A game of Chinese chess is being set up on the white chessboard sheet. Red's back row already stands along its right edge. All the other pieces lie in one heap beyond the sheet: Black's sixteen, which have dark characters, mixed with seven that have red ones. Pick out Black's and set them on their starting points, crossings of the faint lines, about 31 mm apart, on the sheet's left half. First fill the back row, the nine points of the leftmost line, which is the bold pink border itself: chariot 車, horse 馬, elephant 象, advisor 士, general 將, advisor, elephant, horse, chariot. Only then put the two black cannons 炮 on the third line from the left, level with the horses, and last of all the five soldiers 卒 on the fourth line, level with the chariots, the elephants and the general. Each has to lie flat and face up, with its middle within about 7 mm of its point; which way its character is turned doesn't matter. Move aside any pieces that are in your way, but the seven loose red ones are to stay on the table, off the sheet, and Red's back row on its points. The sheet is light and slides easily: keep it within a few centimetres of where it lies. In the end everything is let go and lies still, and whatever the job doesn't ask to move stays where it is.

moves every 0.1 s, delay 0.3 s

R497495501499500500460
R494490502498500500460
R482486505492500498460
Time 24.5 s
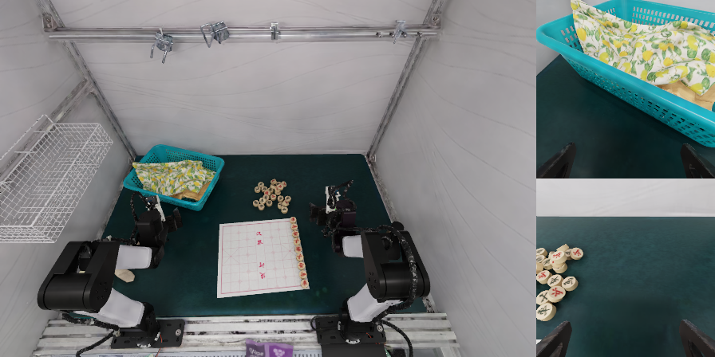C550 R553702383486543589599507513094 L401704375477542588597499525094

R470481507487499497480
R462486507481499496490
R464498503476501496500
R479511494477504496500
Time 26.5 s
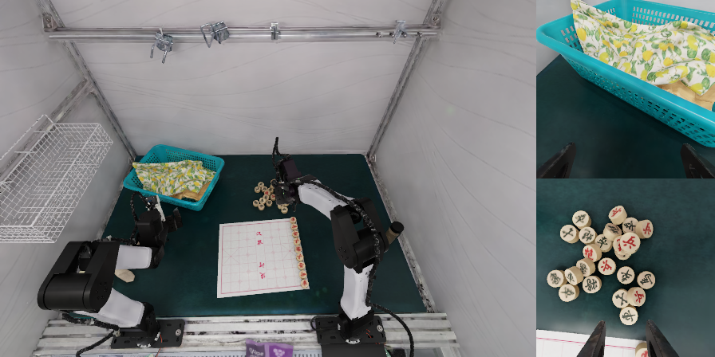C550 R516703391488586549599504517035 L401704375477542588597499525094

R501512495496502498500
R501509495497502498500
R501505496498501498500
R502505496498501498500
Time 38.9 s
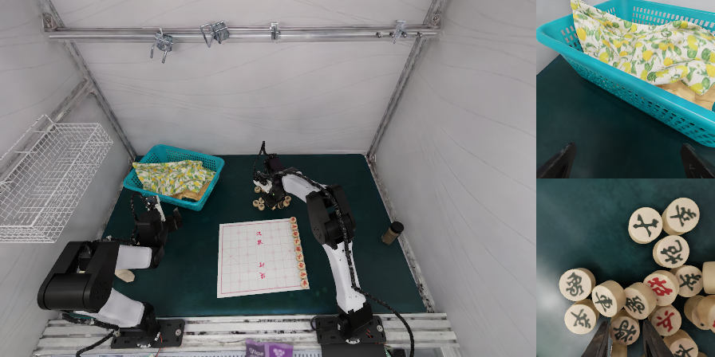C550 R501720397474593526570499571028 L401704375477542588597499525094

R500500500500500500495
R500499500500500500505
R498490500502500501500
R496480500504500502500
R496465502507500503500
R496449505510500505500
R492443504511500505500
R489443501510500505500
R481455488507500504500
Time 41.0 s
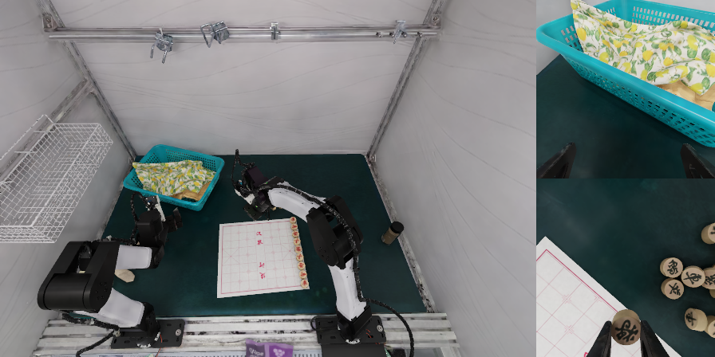C550 R484708373473592527568498574025 L401704375477542588597499525094

R472481476504504506500
R475480483505504506500
R474481482505504507500
R475482481504505507500
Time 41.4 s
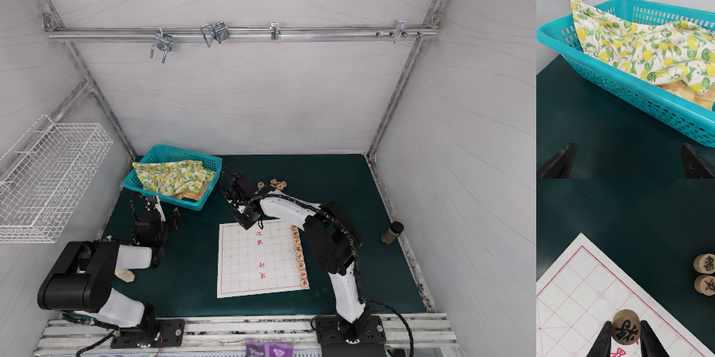C550 R478708365473592527568499574025 L401704375477542588597499525094

R472483476504505507500
R475481483504504507500
R474484481504504507500
R475486482504505507500
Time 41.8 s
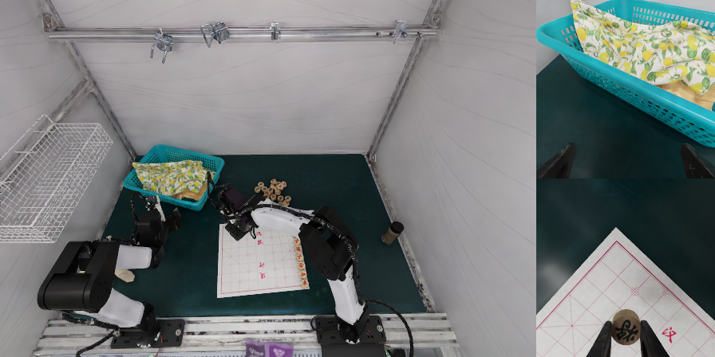C550 R471709356473593526567499574025 L401704375477542588597499525094

R475488481504505507500
R478489485504504507500
R481491489503504507500
R484493493503504506500
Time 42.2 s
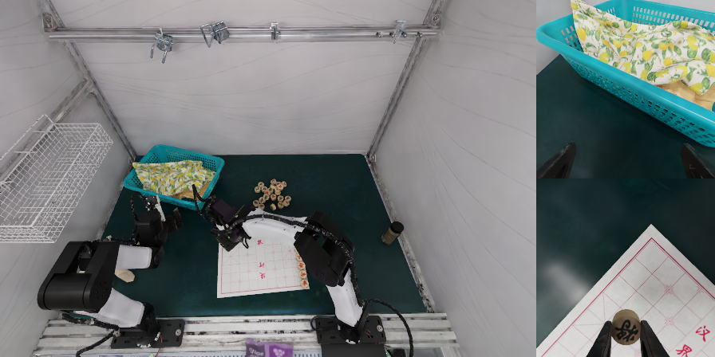C550 R465710347472593526567500574025 L401704375477542588597499525094

R485495494503504506500
R485496495503504506500
R487496497503503505500
R490498501503503504500
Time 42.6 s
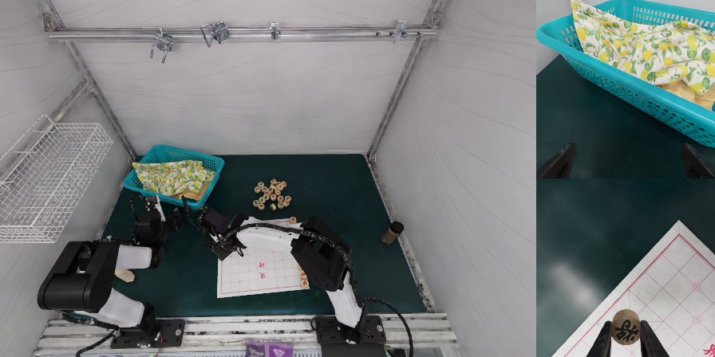C550 R460710341471592526568501574025 L401704375477542588597499525094

R492500503502503503500
R493504503502503502500
R494506502501503502500
R494506502501502502500
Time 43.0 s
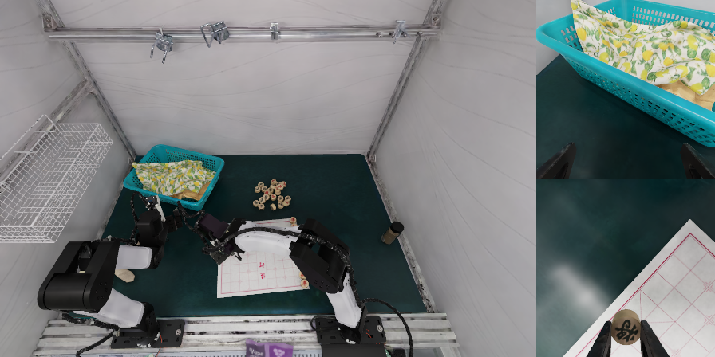C550 R459711339470592527568501573025 L401704375477542588597499525094

R494503502502502502500
R493500503502502503500
R493498503502502503500
R493497503502502503500
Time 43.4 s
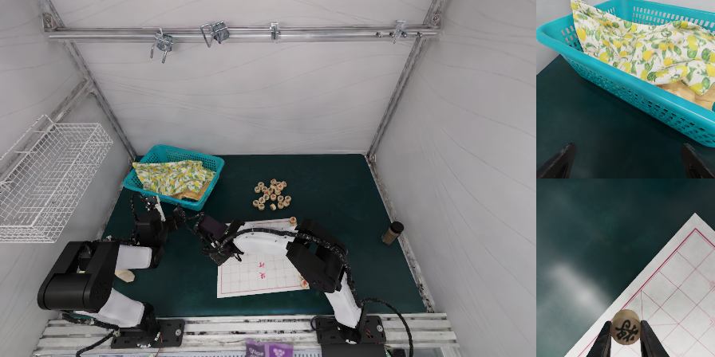C550 R459714339472592526569501573025 L401704375477542588597499525094

R493497503502502503500
R493497503502502503500
R494497503502502503500
R495498503
R497498502
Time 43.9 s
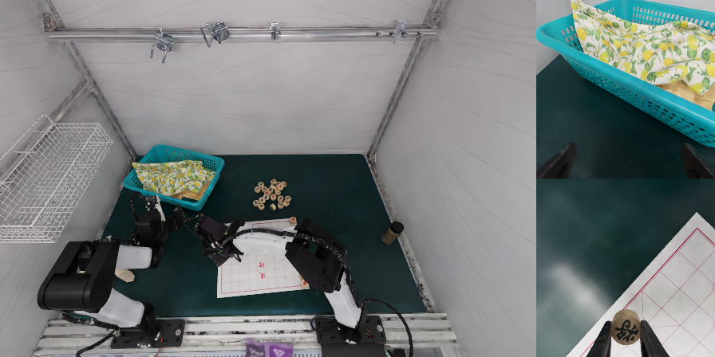C550 R458714339471592527569501572025 L401704375477542588597499525094

hold
hold
hold
hold
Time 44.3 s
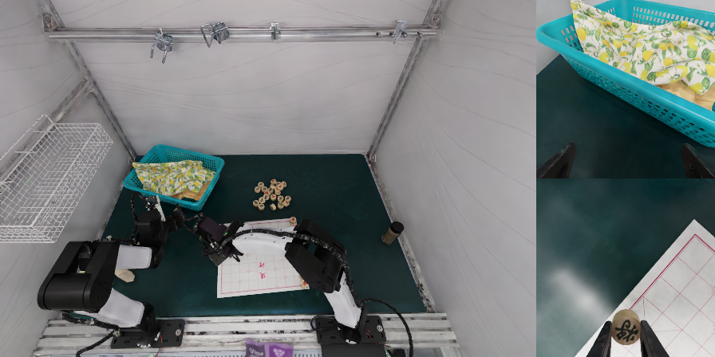C550 R457713339470591529570501571025 L401704375477542588597499525094

R501505498499499499500
R503511496499499498500
R503515496498499497500
R504518496497499496500
R504515497498499496500
R503510498498499497500
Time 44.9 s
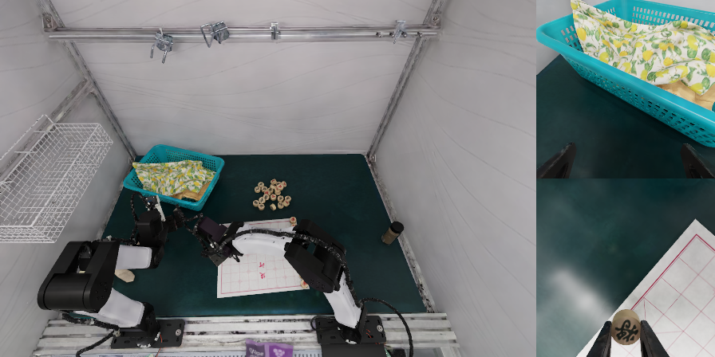C550 R457715339470591528570501571025 L401704375477542588597499525094

R502504498
R501502499
hold
hold
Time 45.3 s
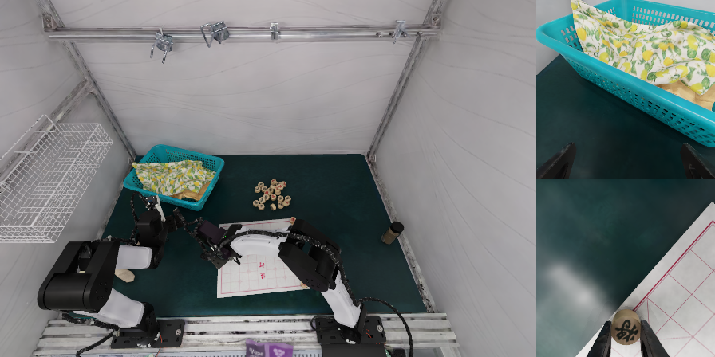C550 R458719339473593527570500571025 L401704375477542588597499525094

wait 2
R501500499500499500516
R501500499500499500516
R501500499499500500511
hold
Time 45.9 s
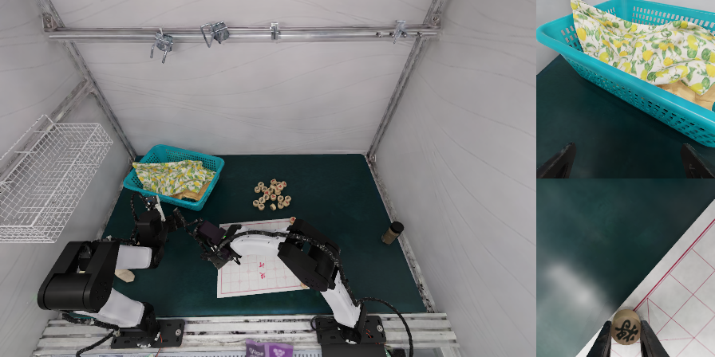C550 R458720338474593526570500571027 L401704375477542588597499525094

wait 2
R499490500501500502500
R497479501502500504500
R496466503503499506494
R494452504505499509494
R497448513506493506500
R501451519506488502500
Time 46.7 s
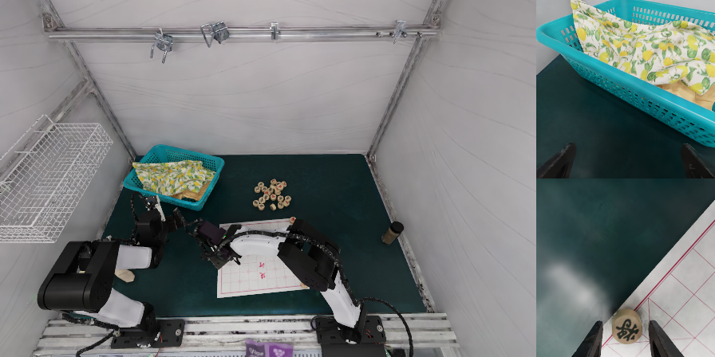C550 R458719338473593526570500572038 L401704375477542588597499525094

R508462526506482496500
R516472529505479492500
R519479528505476489500
R519484527505474488500
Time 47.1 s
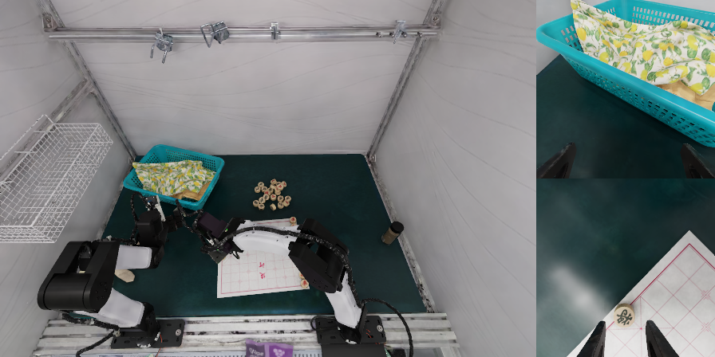C550 R457709341468591528565499576035 L401704375477542588597499525094

R519491525505473487500
R520498524504472486500
R521501524503472485500
R520500525503472485500
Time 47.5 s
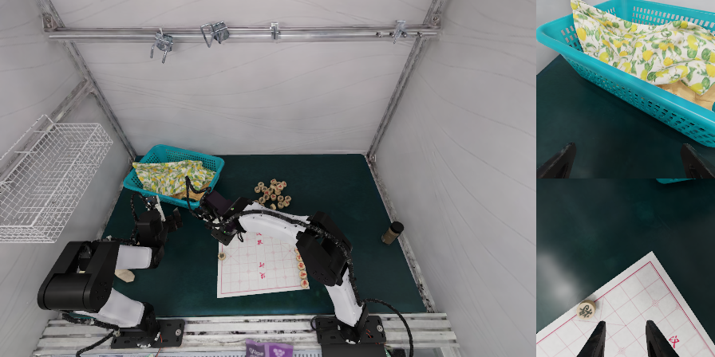C550 R462701352470591528548489587035 L401704375477542588597499525094

R520499525503473486500
R521500524503473486500
R522501524503473486500
R522502525503472486500
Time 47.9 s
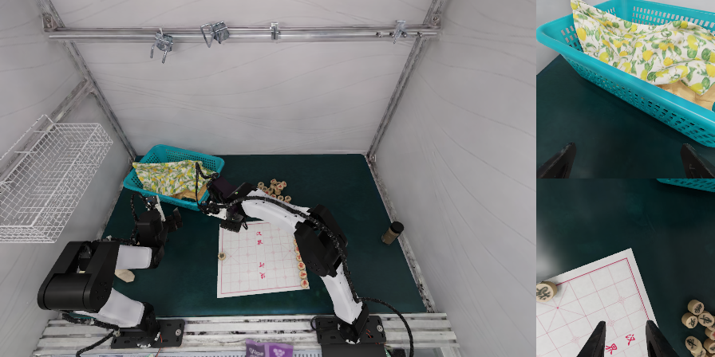C550 R468700363477594526520478596035 L401704375477542588597499525094

R522502525503472486500
R523503525503473485500
R524504525504473485500
R525504525504473484500
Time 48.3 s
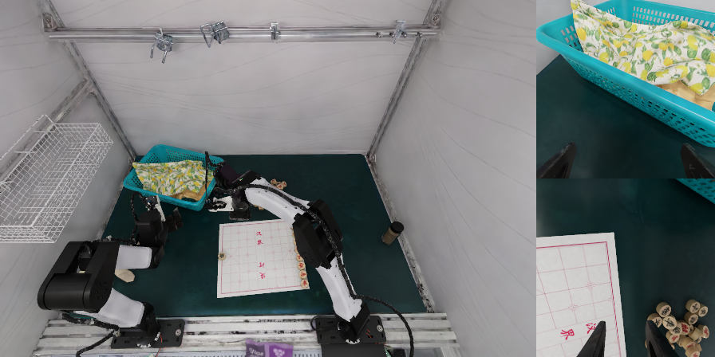C550 R473700371481595525496474596035 L401704375477542588597499525094

R525505526504473484500
R525505527504474484500
R526507527504474484500
R526508525503474484500
